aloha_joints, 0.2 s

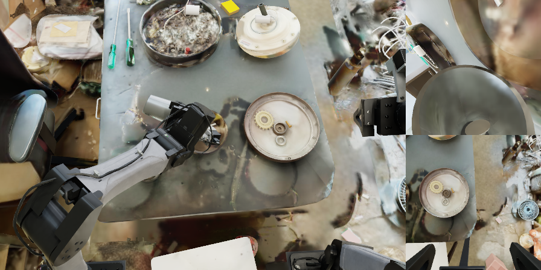R joints -13 77 100 -85 -5 -12, 274 -356 306, 46 0 -89, 1 -100 0, 91. L joints -45 108 71 -16 -37 78, 399 65 92, 76 10 -64, -62 40 -67, 63. Camera 6 10 885, 39 -2 -92, -5 -100 0
[-0.777, 1.889, 1.232, -0.277, -0.642, 1.362, 0.69, -0.233, 1.340, 1.741, -1.490, -0.092, -0.218, 0.99]

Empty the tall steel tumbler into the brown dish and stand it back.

[-0.827, 1.956, 1.303, -0.345, -0.900, 1.421, 0.24, -0.233, 1.340, 1.741, -1.490, -0.092, -0.218, 1.00]
